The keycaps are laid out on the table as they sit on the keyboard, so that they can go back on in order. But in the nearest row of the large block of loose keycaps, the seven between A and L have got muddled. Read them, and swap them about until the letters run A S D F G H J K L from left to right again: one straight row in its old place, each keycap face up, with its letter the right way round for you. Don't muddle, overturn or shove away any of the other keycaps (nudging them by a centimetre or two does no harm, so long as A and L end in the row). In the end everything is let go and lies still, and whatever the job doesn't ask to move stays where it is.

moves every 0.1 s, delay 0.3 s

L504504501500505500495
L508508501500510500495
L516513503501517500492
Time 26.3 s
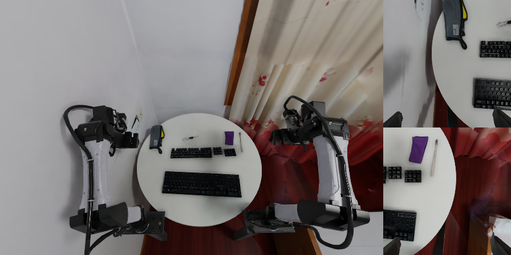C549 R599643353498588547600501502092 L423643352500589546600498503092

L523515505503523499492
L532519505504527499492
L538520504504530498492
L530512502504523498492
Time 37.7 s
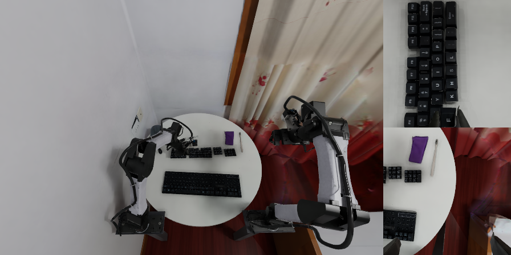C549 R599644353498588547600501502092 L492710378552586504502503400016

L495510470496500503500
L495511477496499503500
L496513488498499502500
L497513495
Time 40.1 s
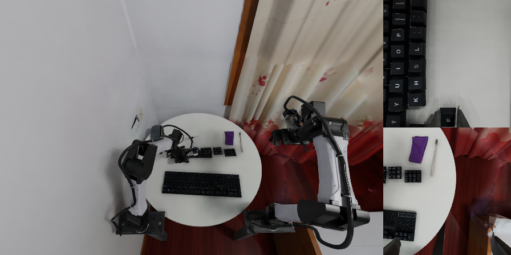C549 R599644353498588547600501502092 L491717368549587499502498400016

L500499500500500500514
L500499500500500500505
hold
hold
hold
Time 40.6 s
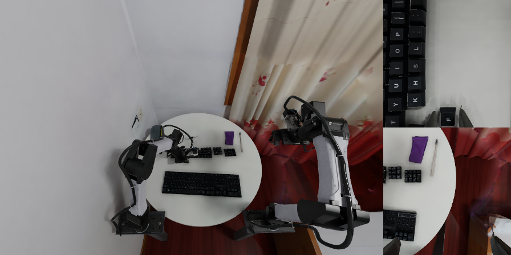C549 R599644353498588547600501502092 L491717368549587499502498400025

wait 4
L502490504503500499500
L503481507506500497500
L504475509507500497500
L504469510509500496500
L504470510509500496500
L504473509508500497500
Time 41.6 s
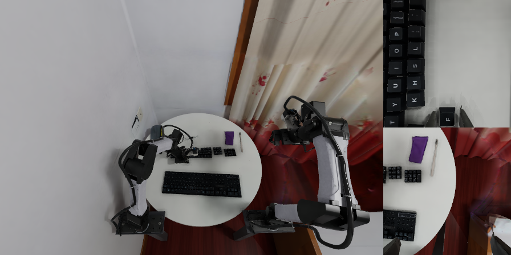C549 R599644353498588547600501502092 L491717368549587499502498400022

L499479509505500498500
L494481511503500499500
L486484519502500499500
L482487526503500499500
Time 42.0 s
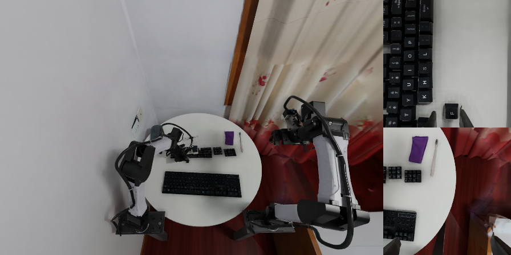C549 R599644353498588547600501502092 L491713369550586502502501400022

L480494526502500499500
L483501520
L487501516500502499500
L491498515
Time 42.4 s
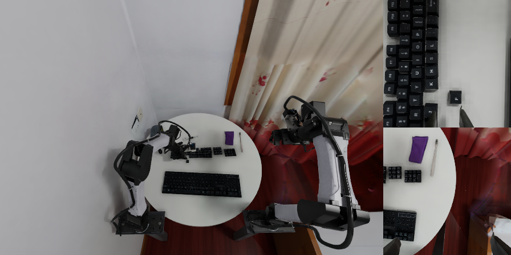C549 R599644353498588547600501502092 L486710373549587501503499400022

L495498513502502497500
L498501510503501497500
L500503508502501497500
L500504507502500497500
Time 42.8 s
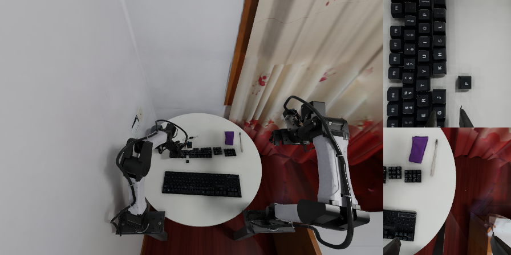C549 R599644353498588547600501502092 L482712375547588499502497400022

L500506506502500497500
L499504505
L498504501
L498504500
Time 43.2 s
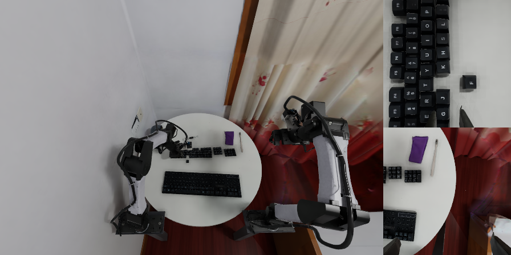C549 R599644353498588547600501502092 L482714376548588500502499400022

L498504500
L498504500
L498504500
L498503500
hold
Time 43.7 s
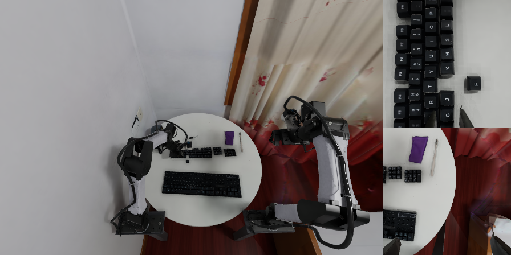C549 R599644353498588547600501502092 L483714377548588501502500400022

hold
hold
hold
L499503499499500501500
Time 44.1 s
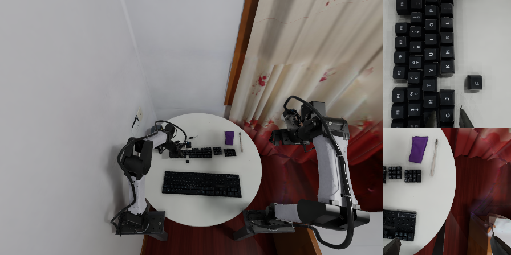C549 R599644353498588547600501502092 L482715377550587500502499400022

L499506498
L498508498497500501500
L499507498
L499504499
hold
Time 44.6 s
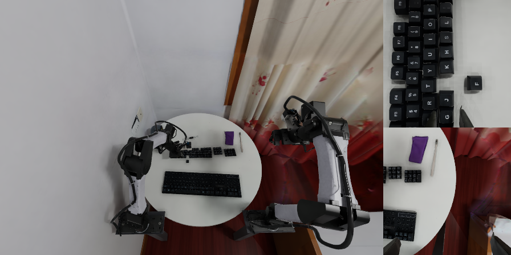C549 R599644353498588547600501502092 L482716376550587499502498400022

L500498501
L500498501
L500498501
L500498501
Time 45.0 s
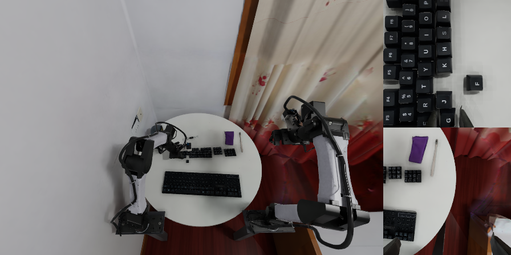C549 R599644353498588547600501502092 L482717376549587498502496400022

L500498501
L500498502
L500498502
L500498502
L501498502
L501498502
L501498502
L501498502501500500495
L501498502501500500495
L500498501501500500492
L500499501501500500493
L500499501500500500495
L500499500500500500495
L500499501501500500495
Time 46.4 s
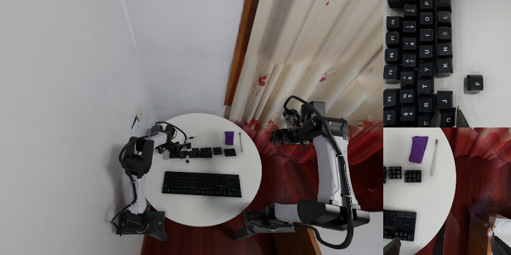C549 R599644353498588547600501502092 L482717376549587498502497400015

L500500500500500500506
hold
L501490503503500500500
L502480507506500499500
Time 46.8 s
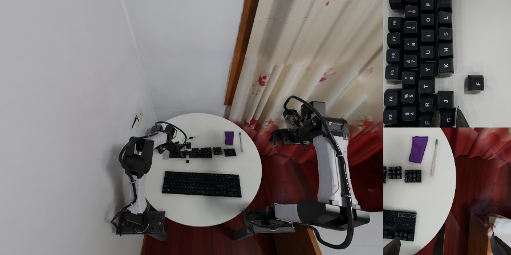C549 R599644353498588547600501502092 L482717376549587498502497400015

L502474508508500498500
L503468509509500498500
L502471508508500498500
L502477506506500499500
L505483503504500499500
L509484502
L517487502502500500500
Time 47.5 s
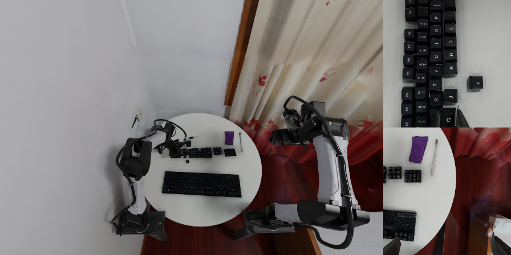C549 R599644353498588547600501502092 L482712378551586503502502400015

L522489501501500500500
L524493499499499500500
L520499498
L515503498497498502500
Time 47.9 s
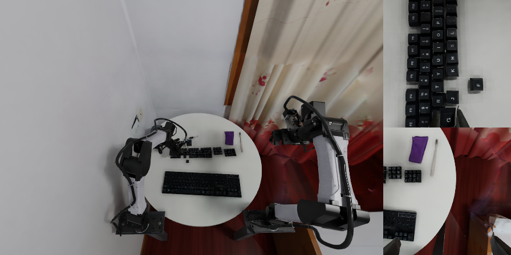C549 R599644353498588547600501502092 L485709379551586503500504400015

L510508498497498502500
L505512498498498502500
L502514499498498502500
L502515498
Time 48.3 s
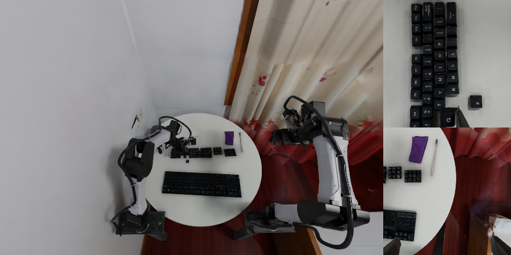C549 R599644353498588547600501502092 L491708378552586503500503400015

L501518496498499502500
L501516496498499502500
L500514493497499502500
L500514492496499503500
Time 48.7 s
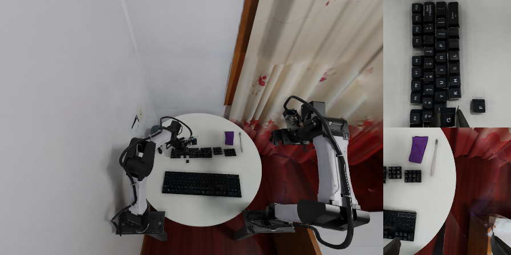C549 R599644353498588547600501502092 L491709380552585504501504400015

L500514492496499503500
L500513492496499502500
L500512492497499502500
L500510493497499502500
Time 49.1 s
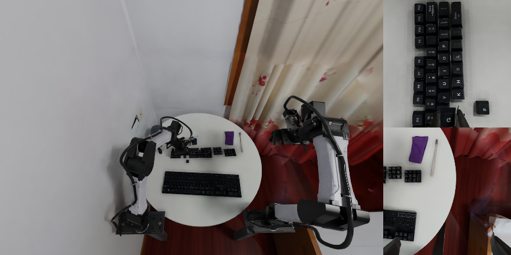C549 R599644353498588547600501502092 L491710380552585504501504400015

L500508495
L500504498
L499502499
hold
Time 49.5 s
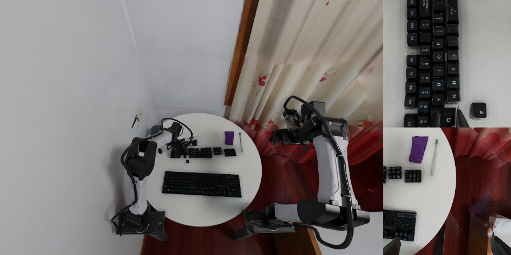C549 R599644353498588547600501502092 L491712378550586502502501400015

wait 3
L500503499
L499506499499500500500
L499508497498500501500
L499509497497501501500
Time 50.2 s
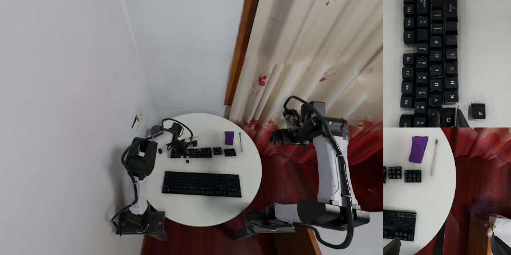C549 R599644353498588547600501502092 L491713378550587502502501400015

L499509498497500501500
L499509498
L500504499
hold
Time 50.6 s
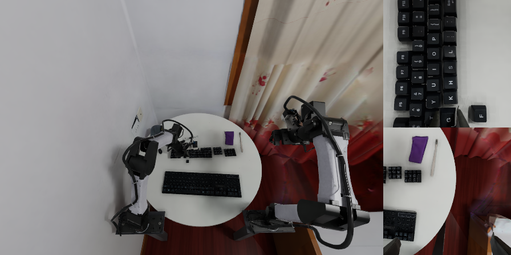C549 R599644353498588547600501502092 L491716377549587500502498400015

hold
hold
L500500500499500500514
L500500500499500500506
hold
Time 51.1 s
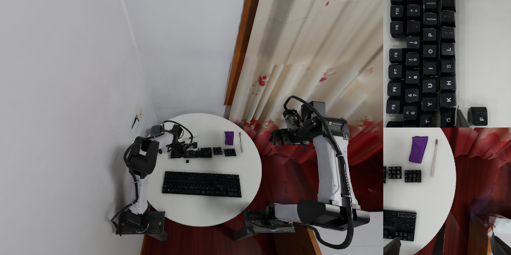C549 R599644353498588547600501502092 L491717377549587499502498400015

hold
hold
hold
L501498502
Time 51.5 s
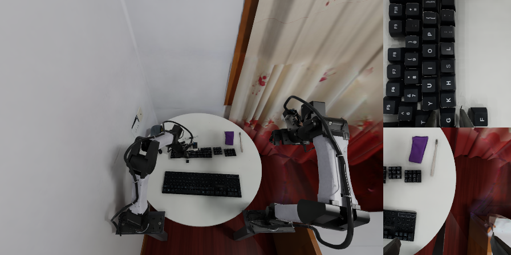C549 R599644353498588547600501502092 L491718377549587499502497400022

L501497503
L501497503
L503487507504501498500
L504478510506501497500
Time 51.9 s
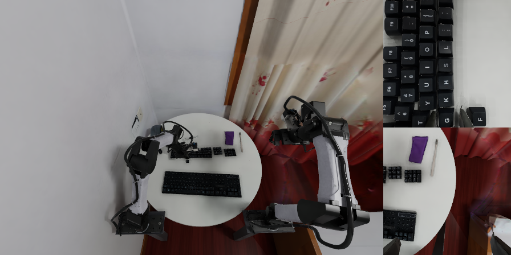C549 R599644353498588547600501502092 L490718376548587498502496400022

L504474509507500497500
L504470508508500497500
L503470507508500497500
L503471507508501497500
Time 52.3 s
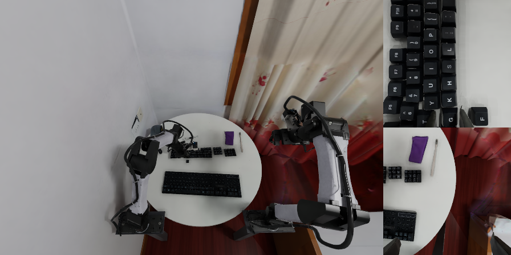C549 R599644353498588547600501502092 L491717378549587499502497400022

L498473505507501497500
L492473504506500498500
L481475502505501498500
L471479502504501499500
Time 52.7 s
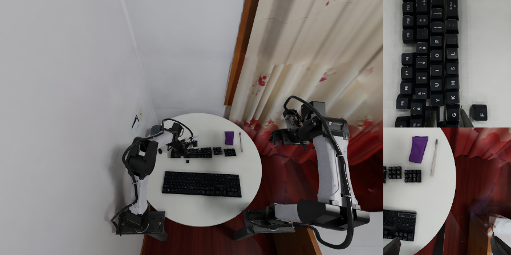C549 R599644353498588547600501502092 L491713378550587501502500400022

L465487501503501499500
L468492498502502499500
L474494494501503499500
L484493493502503499500
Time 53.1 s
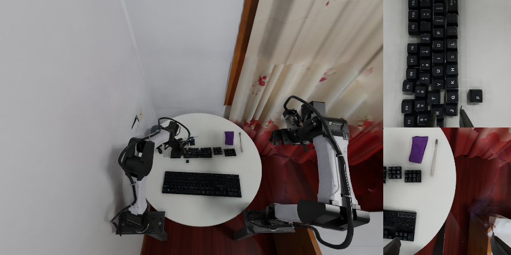C549 R599644353498588547600501502092 L484710379549587502504500400022

L492497494502503499500
L496500494502503499500
L497502494
L497503495501502499500
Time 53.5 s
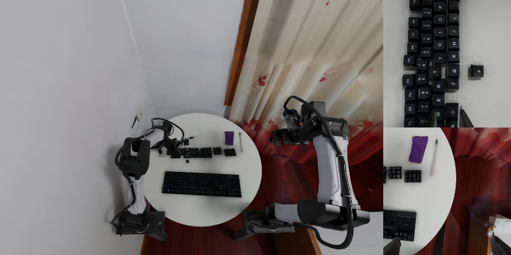C549 R599644353498588547600501502092 L478711378549587501503499400022

L497504495
L497506496
L497509495
L497511494499501499500
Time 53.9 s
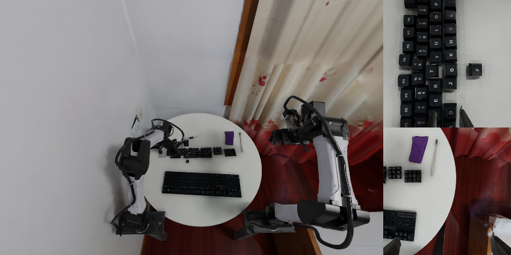C549 R599644353498588547600501502092 L478712378549587500502499400022

L497509494
L497508494
L497507494
L497506495
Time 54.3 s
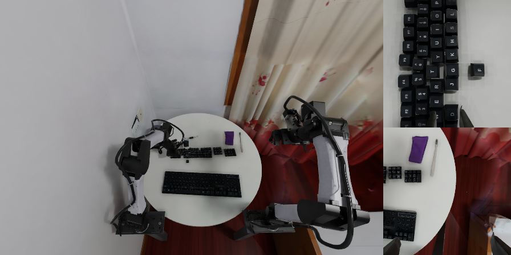C549 R599644353498588547600501502092 L478713378549587501502500400022

L497506494
L497506494
L497505496
L498502498
hold
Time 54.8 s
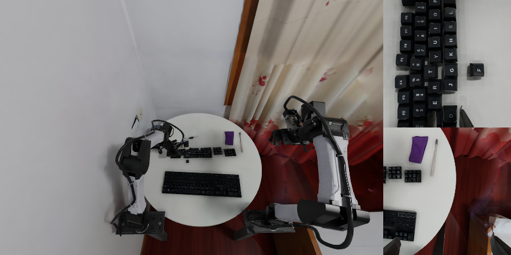C549 R599644353498588547600501502092 L478714377549587500502499400022

hold
hold
hold
hold
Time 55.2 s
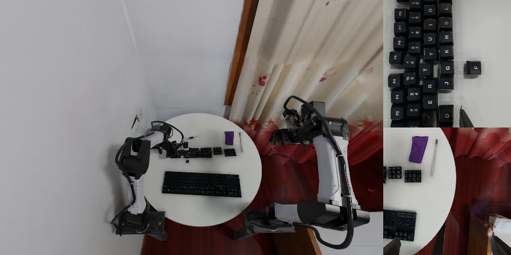C549 R599644353498588547600501502092 L478715376549587500501499400022

L499502500
L499505499498500501500
L499507498
L500507498
L500503499
hold
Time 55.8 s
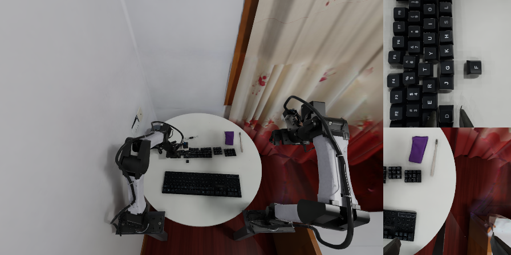C549 R599644353498588547600501502092 L477716376549587499501499400022

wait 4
L500502499
L500503499499500501500
L500502499
hold
hold
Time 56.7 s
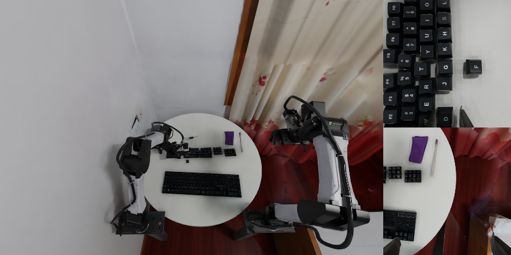C549 R599644353498588547600501502092 L477717376549587498501497400022

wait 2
L500500501500500500495
L500499501500499500495
L500499501500500500492
L500499501500500500493
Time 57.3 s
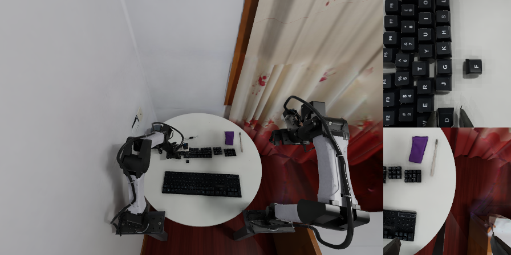C549 R599644353498588547600501502092 L477718376549587498501497400019

L500499502500500500494
L500499502500500500495
L500499502501500500495
L501499502501500500506
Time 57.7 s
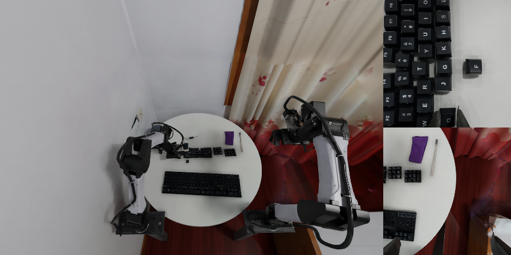C549 R599644353498588547600501502092 L477718376549587497501496400016

L500499502
L501489505503499499500
L502479510507500498500
L503474510508500498500
L503468510509500498500
L502468510509500498500
L502470509509500498500
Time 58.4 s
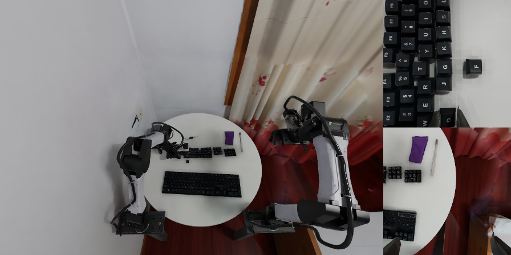C549 R599644353498588547600501502092 L477717376549587498501497400016

L504476506506500498500
L506479504504500499500
L511483503503499499500
L514487503502499499500
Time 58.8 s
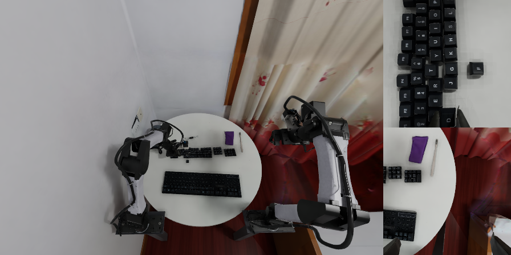C549 R599644353498588547600501502092 L478713378550587502501501400016

L515490499500499500500
L511494501
L506499501
L503503501
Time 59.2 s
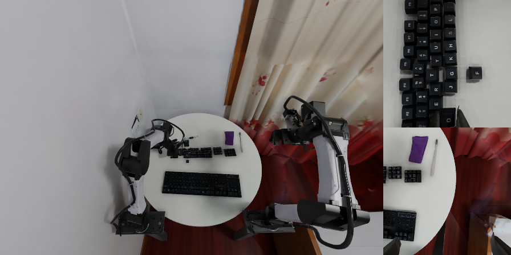C549 R599644353498588547600501502092 L480711378550587501501501400016

L502506500
L502509500
L502508498
L501507496
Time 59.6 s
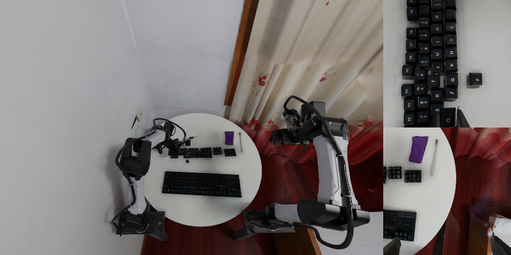C549 R599644353498588547600501502092 L481711379550587502501502400016

L501505495
L501505495
L501505495
L501505495
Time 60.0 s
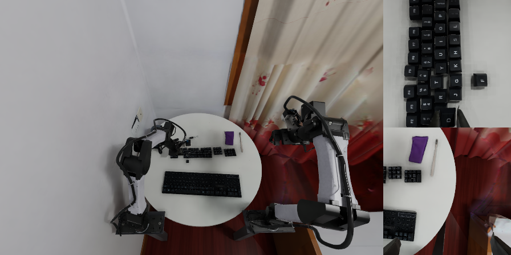C549 R599644353498588547600501502092 L482712379550586503502502400016

L500503496
L500501498
hold
hold
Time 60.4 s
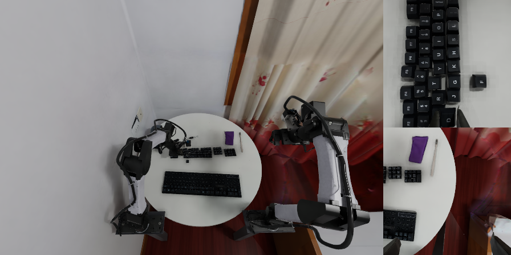C549 R599644353498588547600501502092 L482713378550587502502501400016

hold
L500503499
L500506498499500500500
L499508497497500501500
L499509498497500501500
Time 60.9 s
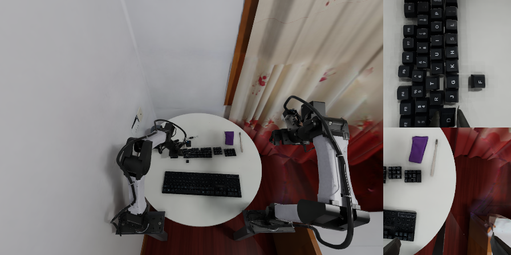C549 R599644353498588547600501502092 L482713378550587502502501400016

L499510497497501501500
L499509498497501501500
L500506499
L500503499
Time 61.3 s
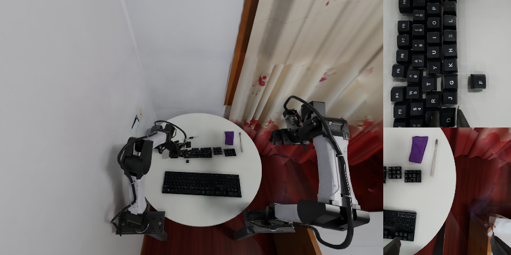C549 R599644353498588547600501502092 L482716377549587500502499400016

hold
hold
hold
L500499501500500500514
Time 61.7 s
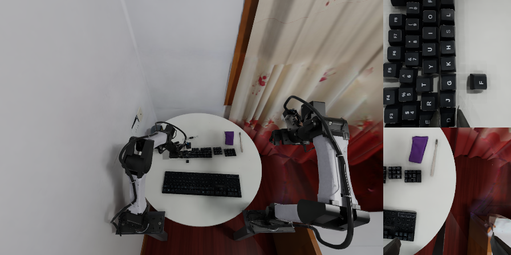C549 R599644353498588547600501502092 L481718377549587499502497400016

L501499501500500500505
hold
hold
L500499502
L500499503
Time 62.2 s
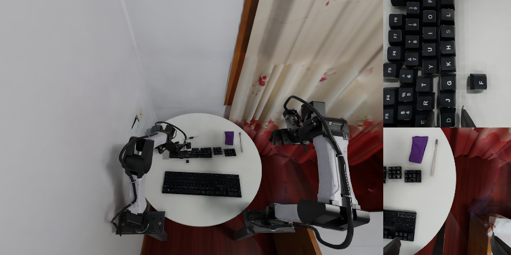C549 R599644353498588547600501502092 L482718377549587499502497400021

L500499503
L500499503
L500498502
L501489505503500499500
L502480508506500498500
L503475509507500498500
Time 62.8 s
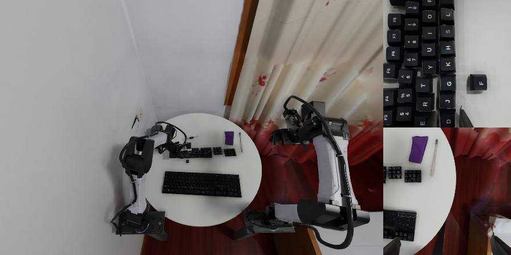C549 R599644353498588547600501502092 L482718377549587498502497400021

L502471509508500497500
L502470509509500497500
L502471507508500497500
L506476504506500498500
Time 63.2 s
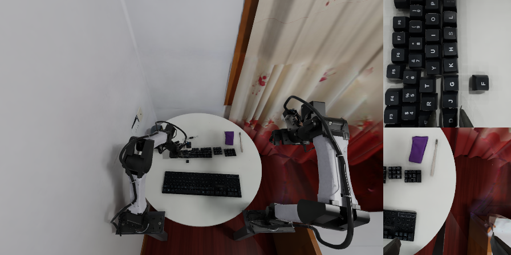C549 R599644353498588547600501502092 L482716378549587500502499400021

L511479502504500499500
L525483499502500499500
L536486498501500499500
L538491496
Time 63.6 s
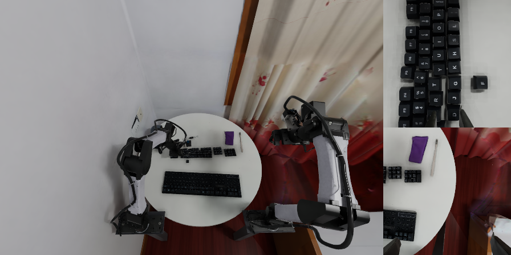C549 R599644353498588547600501502092 L483713379550587502502502400021

L535497497498497500500
L528502498497496501500
L524504499497496501500
L519503499498497501500
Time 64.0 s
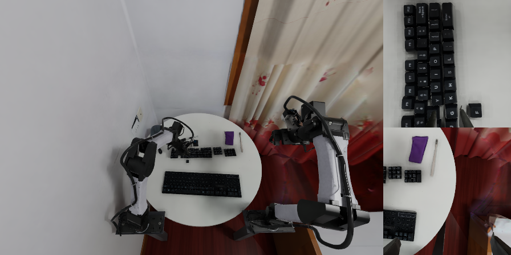C549 R599644353498588547600501502092 L495710377550586501499502400021

L516502500498497501500
L513501501
L508504501
L503507500
